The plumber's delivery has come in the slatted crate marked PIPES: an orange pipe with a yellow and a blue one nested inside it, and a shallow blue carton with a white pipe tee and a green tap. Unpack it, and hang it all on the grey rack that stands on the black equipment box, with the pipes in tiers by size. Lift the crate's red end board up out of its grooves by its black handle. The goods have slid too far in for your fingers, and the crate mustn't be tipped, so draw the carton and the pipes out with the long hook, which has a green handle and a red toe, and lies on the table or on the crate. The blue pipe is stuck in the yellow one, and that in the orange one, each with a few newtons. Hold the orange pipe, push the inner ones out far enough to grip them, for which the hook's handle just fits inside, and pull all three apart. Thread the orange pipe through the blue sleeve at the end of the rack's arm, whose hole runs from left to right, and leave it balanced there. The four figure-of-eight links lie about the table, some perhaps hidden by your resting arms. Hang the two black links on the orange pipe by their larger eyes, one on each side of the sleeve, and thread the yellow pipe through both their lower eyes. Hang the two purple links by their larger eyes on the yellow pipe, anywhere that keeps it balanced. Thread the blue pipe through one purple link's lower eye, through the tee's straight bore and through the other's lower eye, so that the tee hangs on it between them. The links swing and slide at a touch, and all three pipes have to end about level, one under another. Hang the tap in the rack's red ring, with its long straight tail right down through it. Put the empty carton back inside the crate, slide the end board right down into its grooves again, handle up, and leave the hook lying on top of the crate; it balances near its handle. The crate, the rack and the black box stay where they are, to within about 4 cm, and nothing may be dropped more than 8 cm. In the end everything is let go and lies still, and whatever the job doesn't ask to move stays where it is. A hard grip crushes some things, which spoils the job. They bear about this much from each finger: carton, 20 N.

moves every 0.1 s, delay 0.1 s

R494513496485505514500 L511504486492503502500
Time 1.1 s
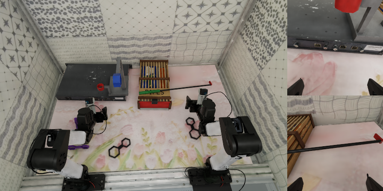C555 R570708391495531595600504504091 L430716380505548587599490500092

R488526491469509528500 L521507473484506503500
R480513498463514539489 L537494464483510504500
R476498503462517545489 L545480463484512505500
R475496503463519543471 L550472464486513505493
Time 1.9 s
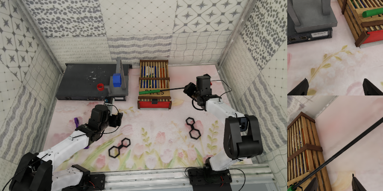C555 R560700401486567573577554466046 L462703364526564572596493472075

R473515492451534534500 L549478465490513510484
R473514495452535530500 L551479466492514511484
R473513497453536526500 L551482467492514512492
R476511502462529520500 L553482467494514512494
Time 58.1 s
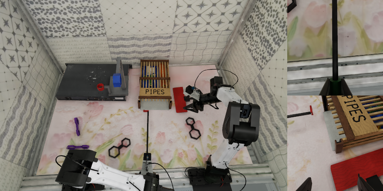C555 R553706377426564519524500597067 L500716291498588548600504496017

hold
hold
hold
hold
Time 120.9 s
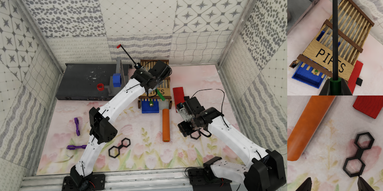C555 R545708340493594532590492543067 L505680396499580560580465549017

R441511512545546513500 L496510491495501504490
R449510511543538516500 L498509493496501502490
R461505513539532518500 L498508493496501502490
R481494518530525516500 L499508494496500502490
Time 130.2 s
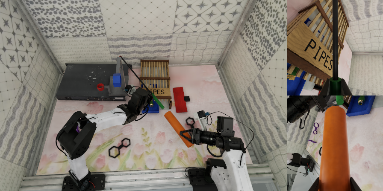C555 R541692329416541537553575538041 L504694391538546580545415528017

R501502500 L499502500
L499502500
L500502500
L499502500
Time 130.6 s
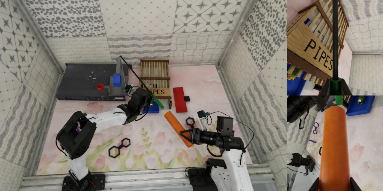C555 R541692329416541536553576538041 L504694391538546580546415527017

L499502500
L499502500
L499502500
hold
hold
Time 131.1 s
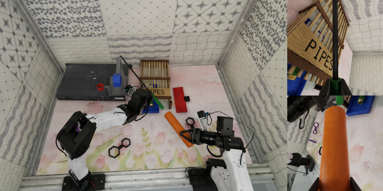C555 R541692329416541536553576538041 L504695391537547580546416527017

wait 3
L503500494499500499490
L505499489
L507499485
L506497485498500499490
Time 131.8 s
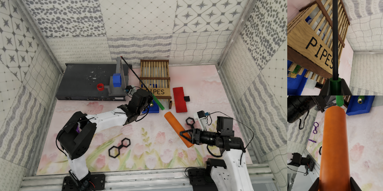C555 R541692329416541536553576538041 L506696389539548579547416527017

L503494488
L501492492
L500491493500498497490
L501492492
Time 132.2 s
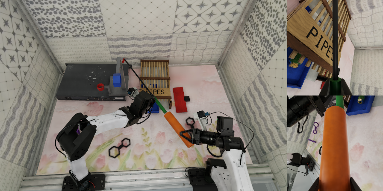C555 R541692329416541536553576538041 L508696386540549578548417528017

L501493492
L500494494
L499495497
L497495499
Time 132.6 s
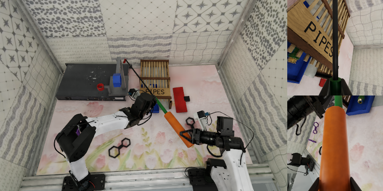C555 R541692329416541536553576538041 L510695384541549577547416528017

L496495500
L496495500
L497495500
L497495500
L498497500
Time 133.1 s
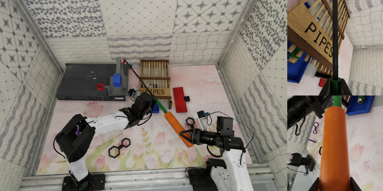C555 R541692329416541536553576538041 L509694384540548578546416528017

hold
hold
hold
hold
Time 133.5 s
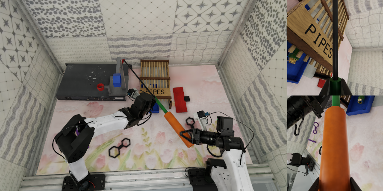C555 R541692329416541536553576538041 L508693384539548579545416529017

hold
L501500497
L501500495
L501500495
L500499497
L499498500
L499498501
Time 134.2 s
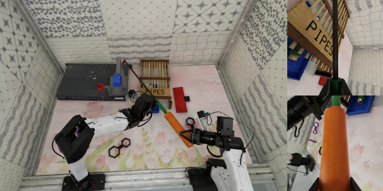C555 R541692329416541536554576538041 L509694382539548578546416529017

L499498501
L499498501
L499498501
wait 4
L500500499
L501500497
L502500495
L503500492
L505501489
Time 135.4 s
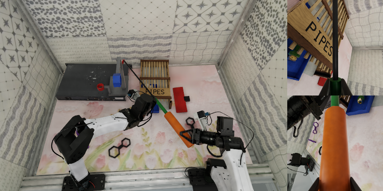C555 R541692329416541536554576538041 L509693382539548579545416529017

L506501488
L506502488
L506501487
L505502489
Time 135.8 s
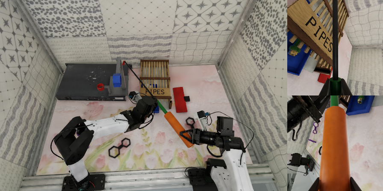C555 R541693329416541536554576537041 L510693379538547579545416529017

L508502487
L510502486
L511502485499503500490
L510502486499503500490
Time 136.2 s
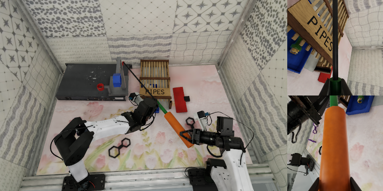C555 R541693329416542536554576537041 L511693377537547580545416529017

L510502487499503500490
L510502487499504500490
L510502487499504500490
L509502489499504500490
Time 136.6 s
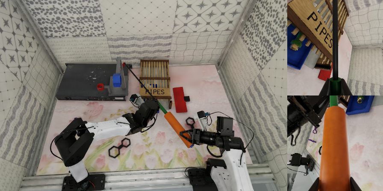C555 R541693329416542536554576537041 L512693375537547580545416529017

L507502491498503500490
L506502493498503500490
L506502493499503500490
L506502493499503500490
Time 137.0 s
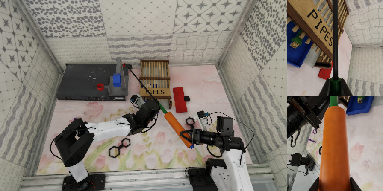C555 R541693329416542536554576537041 L513693374537547580545416529017

L506501493499503500490
L506501494499503500490
L504502495
L503501498
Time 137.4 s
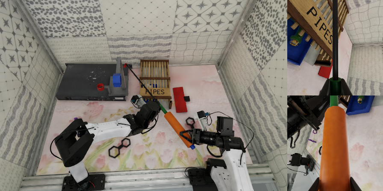C555 R541693329416541536554576537041 L514693373538548579546416529017

L502501499
L501501499
L499501505500502500490
L497501510500503500490
L493501516
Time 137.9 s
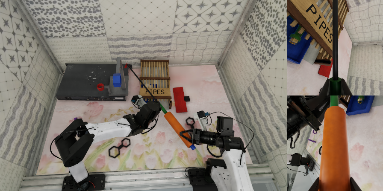C555 R541692329416541536554576538041 L515693372541548578546416528017

L490500520
L487499522
L487499522502498502490
L488499520502497502490
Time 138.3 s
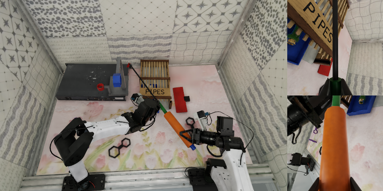C555 R540692329416541536553576538041 L513693376544549576545415528017

L489498518502497502490
L488497519502496502490
L488497518502496503490
L488496519503496503490
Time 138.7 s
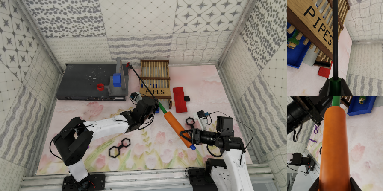C555 R540692329416540535553576539041 L512693377544549576545415529017

L488495519503496502490
L489495518503496502490
L490495517503496502490
L491495516503496502490
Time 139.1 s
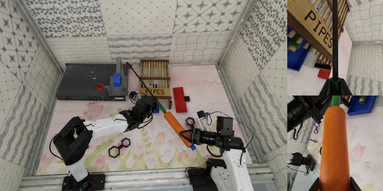C555 R540692329416540535553576539041 L511693378543549576545415529017

L492495515502497502490
L492495515502497502490
L492495515502497502490
L493496513502497501490
L497497508502497500490
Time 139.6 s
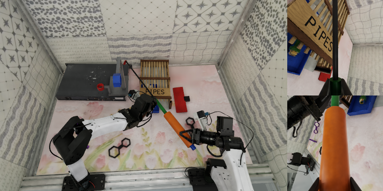C555 R541692329416541536553575538041 L509693381542549577546416529017

L501499503
R499499498 L503499501
R498498498 L503500500
R496497497500498503490 L502502500
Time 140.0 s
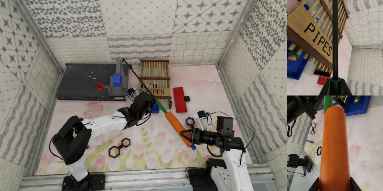C555 R541693330418543537556574536041 L508691382540548578546416528017

R496496497500498503490 L501503500
R496496498501498502490 L501503500
R496496498501498502490 L501503500
R497496498 L501503499
